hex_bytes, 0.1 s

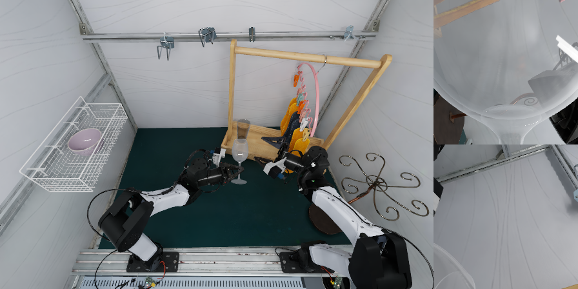R 160 539 446, -88 -7 46, 19 -96 22, 91. L 91 634 415, 96 3 26, 10 -96 -25, 6. Camera 866, -1 75 66, 100 1 0

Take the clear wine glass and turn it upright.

82D81D7F57BA7978D00008377DA81B8098478E4FFF
